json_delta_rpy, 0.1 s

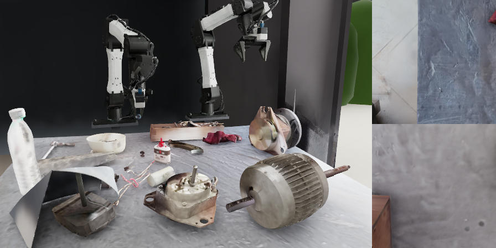R 309 -155 121, 2 -2 -100, -4 -100 1, 19. L 255 339 310, 45 -2 -90, -1 -100 1, 94. Camera 1408 -282 369, -93 26 -26, 27 96 0

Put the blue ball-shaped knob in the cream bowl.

{"right": {"position": {"x": 5.3, "y": -26.5, "z": -2.9}, "rotation": {"roll": -0.1, "pitch": 0.5, "yaw": 0.6}, "grip": 0.06}}
